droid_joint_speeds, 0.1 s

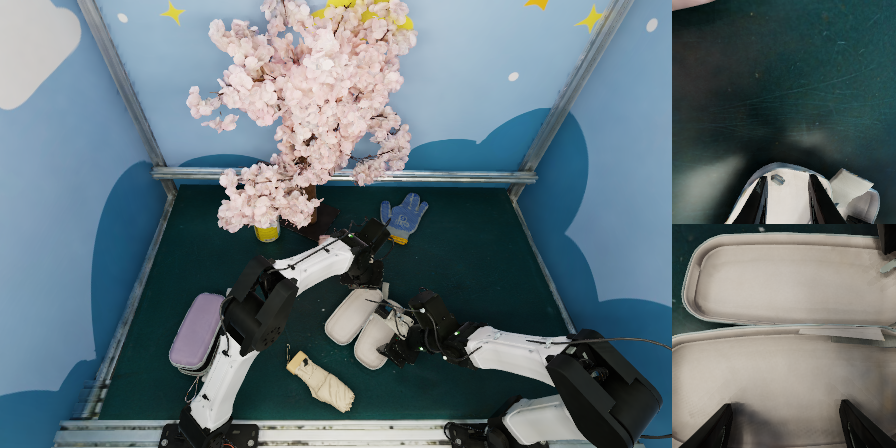R joints 40 81 25 2 -13 -17, 226 -92 19, 33 52 -79, 84 -54 -1, 79. L joints -42 128 101 -44 4 -32, 362 -47 42, 18 -29 -94, -20 -95 25, 28. Camera -122 67 891, 63 -3 -78, -1 -100 3

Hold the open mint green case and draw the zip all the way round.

[0.00, 0.00, 0.00, 0.00, 0.00, 0.00, 0.12, -0.03, -0.01, 0.02, -0.10, -0.06, -0.04, 0.69]
